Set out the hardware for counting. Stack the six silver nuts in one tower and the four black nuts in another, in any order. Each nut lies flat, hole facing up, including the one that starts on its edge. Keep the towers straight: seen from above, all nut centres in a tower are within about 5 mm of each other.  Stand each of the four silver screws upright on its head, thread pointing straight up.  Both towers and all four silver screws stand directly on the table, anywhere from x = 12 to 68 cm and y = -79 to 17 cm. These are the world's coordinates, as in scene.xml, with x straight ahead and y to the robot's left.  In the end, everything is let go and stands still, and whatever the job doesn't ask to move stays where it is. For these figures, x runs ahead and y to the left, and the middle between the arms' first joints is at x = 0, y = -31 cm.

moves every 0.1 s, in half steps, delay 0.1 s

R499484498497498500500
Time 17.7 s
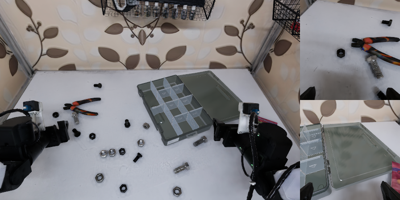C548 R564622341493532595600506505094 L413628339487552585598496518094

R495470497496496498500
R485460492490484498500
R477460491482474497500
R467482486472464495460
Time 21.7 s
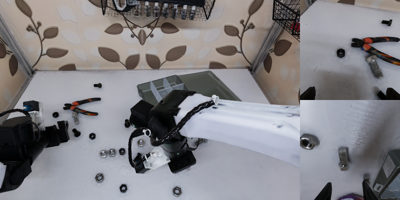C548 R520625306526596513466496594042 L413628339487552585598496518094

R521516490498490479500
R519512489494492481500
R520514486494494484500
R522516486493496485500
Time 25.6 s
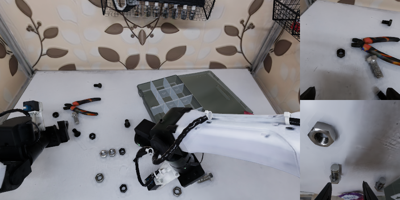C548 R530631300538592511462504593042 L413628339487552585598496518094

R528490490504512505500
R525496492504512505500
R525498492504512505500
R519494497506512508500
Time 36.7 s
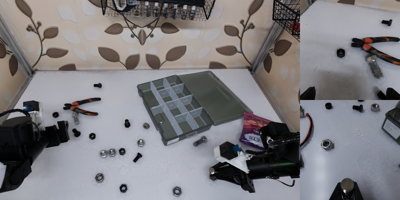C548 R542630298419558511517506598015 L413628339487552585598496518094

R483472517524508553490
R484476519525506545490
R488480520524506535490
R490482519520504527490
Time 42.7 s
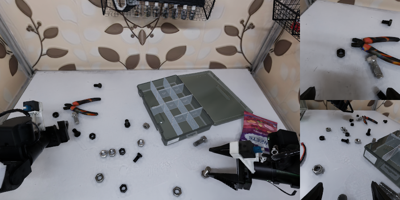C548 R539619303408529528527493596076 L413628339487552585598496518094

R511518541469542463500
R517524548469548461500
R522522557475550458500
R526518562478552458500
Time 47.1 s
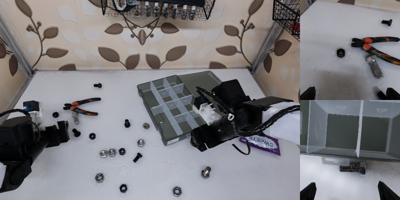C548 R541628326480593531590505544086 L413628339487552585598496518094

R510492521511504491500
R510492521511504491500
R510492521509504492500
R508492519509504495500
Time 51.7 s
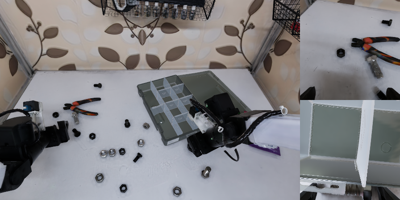C548 R541641329482593533589502545082 L413628339487552585598496518094

R502498506
R502498506
R501498504
R501498504504498499460
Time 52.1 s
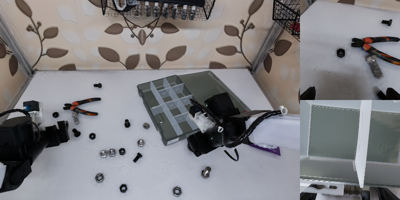C548 R541641329482593533589501545082 L413628339487552585598496518094

R501498504504498499460
R501500504502498499475
R503498503502500499489
R503498503502500499489
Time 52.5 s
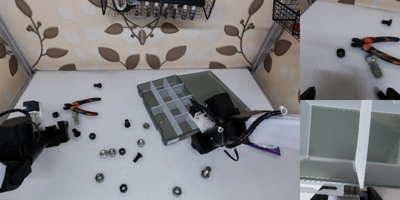C548 R541641329482592534589500545050 L413628339487552585598496518094

R503498503502500499489
R506482498
R509466492
R517442480502506499490
R526420472503514500490
R532426473506528500490
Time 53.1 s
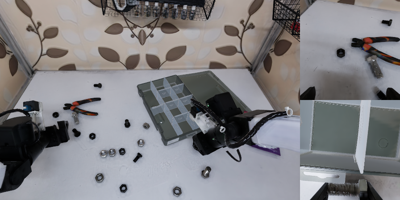C548 R542637327483593533589500545050 L413628339487552585598496518094

R536448472503540500490
R538478470499550498490
R542498467496554498490
R540500466497556500490
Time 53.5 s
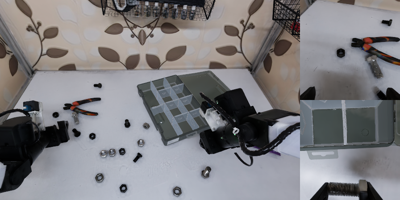C548 R546630323488592538595500530050 L413628339487552585598496518094

R539494472500558500490
R539490478503558500490
R539492478504558499490
R540494476504558499490
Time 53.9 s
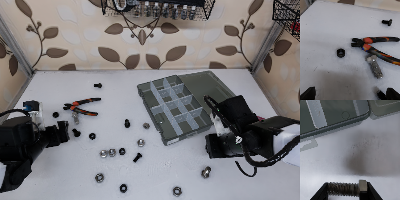C548 R551631319498593537600500506050 L413628339487552585598496518094

R540494474504558499490
R542492475504560499490
R543494474503560497490
R542494472503560497490
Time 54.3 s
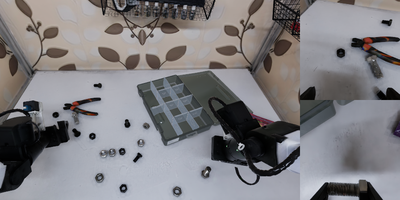C548 R555632315508593536598500480050 L413628339487552585598496518094

R544496471503560497490
R545494470505560496490
R547494468503560495490
R547494468503558495490
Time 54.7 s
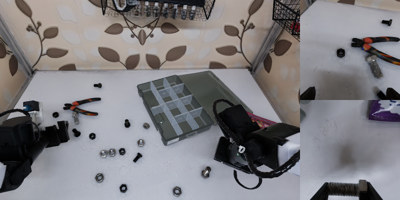C548 R559632311517593533589500455050 L413628339487552585598496518094

R545494467503558495490
R547496466502558493490
R548496464502560493490
R550498466502558493490
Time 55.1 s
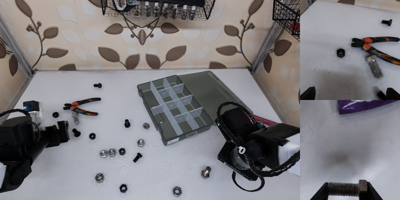C548 R563633308524593528575500434050 L413628339487552585598496518094

R548502467501554492490
R540502474501540492490
R536508477499532490490
R533510480498526491490
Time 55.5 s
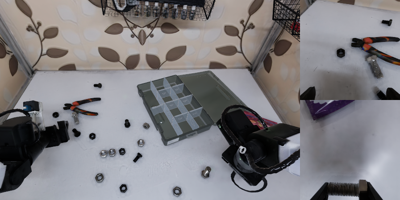C548 R567633305529593523559501420050 L413628339487552585598496518094

R531512481497524490490
R528508487498518491490
R525508489499514490490
R523510493501512492490
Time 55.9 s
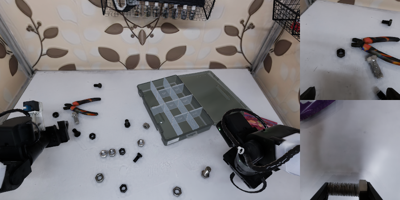C548 R568635303531593519553500415050 L413628339487552585598496518094

R522514495499510490490
R521508498501508492490
R521502498502506490490
R521496498502506490490
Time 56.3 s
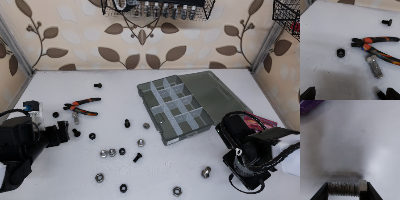C548 R569638303531593518551499414050 L413628339487552585598496518094

R520494496501506492490
R520494496501506492490
R520494496501506492490
R520494496501506492490
R519494494501506492490
R519494494499506490490
R519494494499506490490
R519494494499504490490
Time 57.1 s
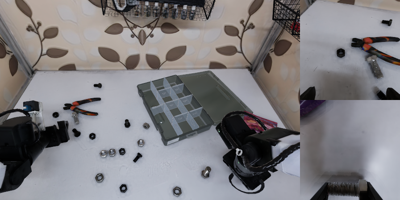C548 R569638303531593518550500413050 L413628339487552585598496518094

R517494496499504490490
R517494496499504490490
R519494494499504490490
R520494496501504492490
R520494496501504492490
R519494494499504490490
R519494494499504490490
R519494494499504490490
R519494494499504490490
R519494494499504490490
R519494494499504490490
R516494494501504492490
R512496495500504494490
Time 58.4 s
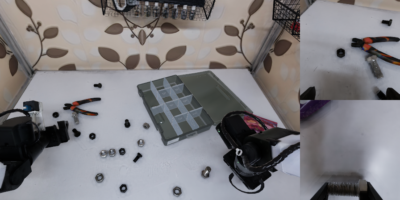C548 R570638303533592519550500413050 L413628339487552585598496518094

R509496495
R506498495
R506498495
R506498495
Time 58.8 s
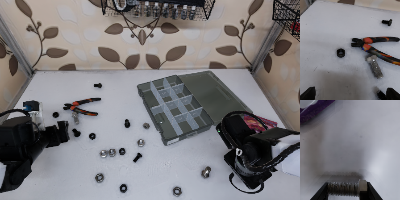C548 R570637304535592519549500413050 L413628339487552585598496518094

R505504493
R505510493
R503516495
R503516497
R501516502
R501516502
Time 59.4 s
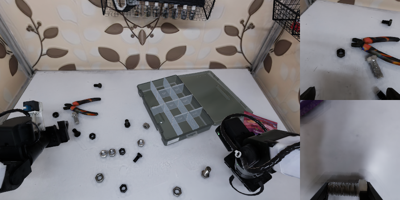C548 R571639302536592517549498413050 L413628339487552585598496518094

R501512502
R501508502
R502506499
R503506497
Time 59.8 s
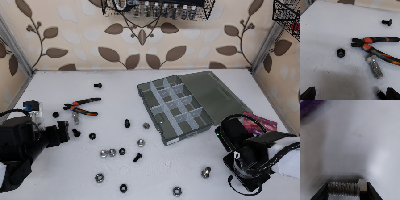C548 R571640303536592519549499413050 L413628339487552585598496518094

R502506496
R502506496
R502506496
R502506496
R502506496
R500506494497500500529
R500506494496500501529
R500504494497500503520
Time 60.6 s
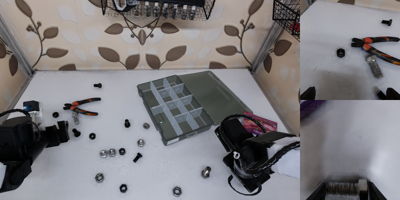C548 R571641303537591519548499412067 L413628339487552585598496518094

R497504497
R496504495
R493504495
R493484495
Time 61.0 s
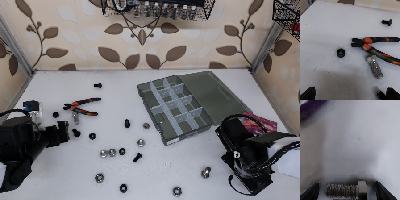C548 R572641303537591519548499412077 L413628339487552585598496518094

R493464495
R492446496494486508500
R490432503493474514500
R487444503490462519464
R486464496483452523464
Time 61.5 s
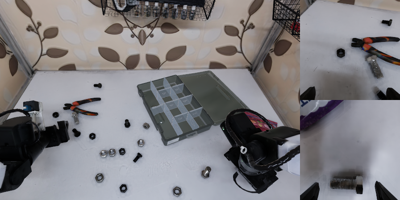C548 R572634304534592520551499414069 L413628339487552585598496518094

R482480494478444524480
R477484498479440525500
R473480505482438525500
R472478508482436525500
